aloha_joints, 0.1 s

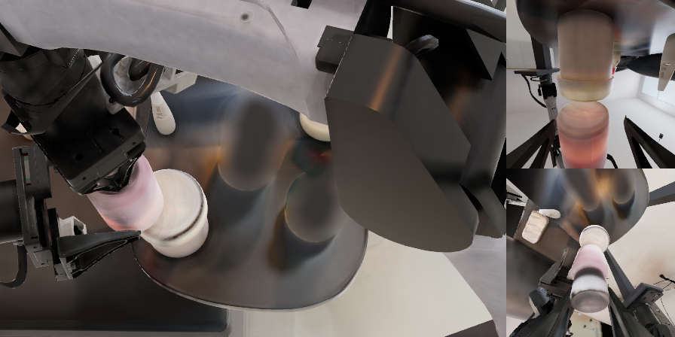R joints 48 123 115 -84 0 118, 273 76 815, -2 -2 -100, -94 -35 3, 44. L joints 3 129 63 -62 78 -53, 281 79 729, -8 -98 -17, 100 -7 -3, 90. Camera -5 9 1328, 40 -9 -91, -32 -95 -5
[0.060, 2.251, 1.094, -1.080, 1.367, -0.921, 0.98, 0.846, 2.148, 2.009, -1.466, 0.005, 2.062, 0.48]

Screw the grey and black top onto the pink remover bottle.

[0.122, 2.226, 1.064, -1.067, 1.356, -0.921, 1.00, 0.844, 2.137, 1.992, -1.442, 0.004, 2.069, 0.43]
